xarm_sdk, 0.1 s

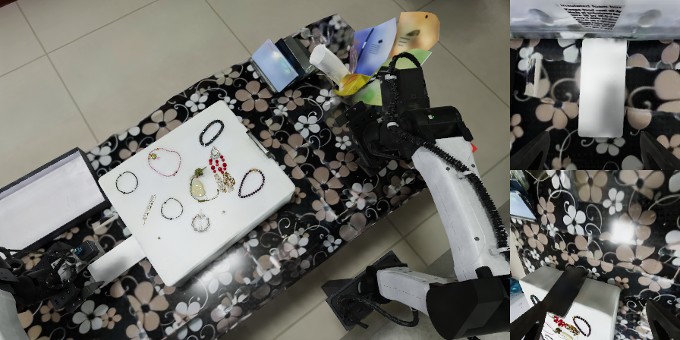R 295 -337 185, 41 4 -91, -91 -7 -41, 94. L 397 290 71, 9 -45 -89, -99 -9 -5, 85. Camera 162 6 837, 28 -19 -94, -55 -83 1
right.set_servo_cartesian([294.7, -337.0, 185.1, -155.9, 0.5, -85.6])
right.set_gripper_position(848)
left.set_servo_cartesian([397.3, 290.0, 71.2, -176.8, -27.1, -86.1])
left.set_gripper_position(767)

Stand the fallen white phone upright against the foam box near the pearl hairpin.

right.set_servo_cartesian([294.5, -336.7, 185.1, -155.9, 0.5, -85.6])
right.set_gripper_position(846)
left.set_servo_cartesian([394.3, 271.3, 58.4, -180.1, -29.8, -85.5])
left.set_gripper_position(764)
